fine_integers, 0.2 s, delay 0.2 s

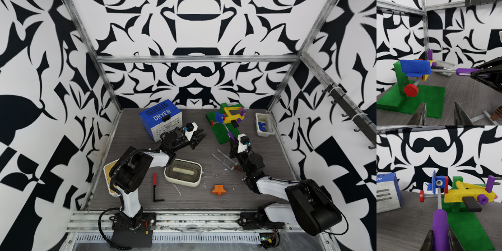R 350 -188 189, 96 28 -1, 28 -96 1, 20. L 375 -29 212, 44 -90 6, -90 -44 0, 34. Camera -115 53 894, 62 -1 -78, 0 -100 0
34969,-18819,18878,-20867,-3004,-20630,1979,37503,-2937,21222,14811,-9279,15754,3364

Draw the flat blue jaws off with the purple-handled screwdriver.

35480,-18687,19605,-20680,-2995,-20782,0,37476,-2938,21226,14788,-9298,15744,3414
